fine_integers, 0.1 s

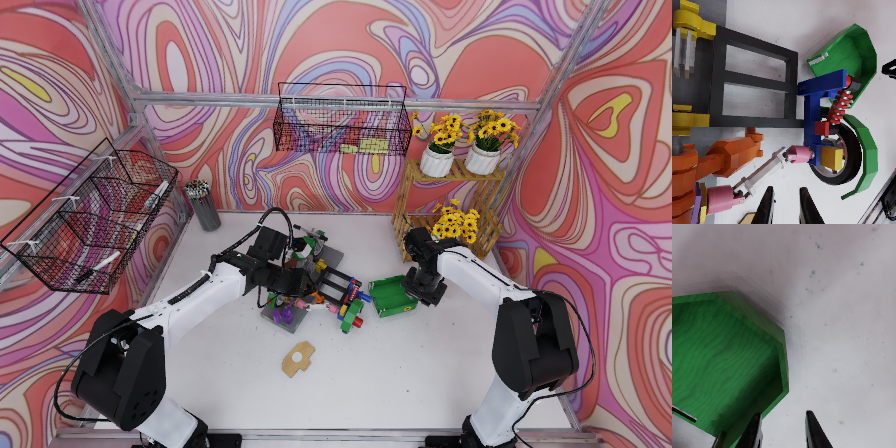R 339 -231 84, 12 -7 -99, -59 -81 -2, 25. L 329 67 143, 23 -62 -75, -37 -77 53, 14. Camera -90 15 818, 70 -1 -72, 0 -100 2
33911,-23073,8383,29543,-9570,2185,2532,32877,6729,14278,24384,-3671,4586,1414

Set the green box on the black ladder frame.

34918,-23348,8676,29581,-8314,3578,2552,32868,6736,14259,24387,-3675,4582,1549
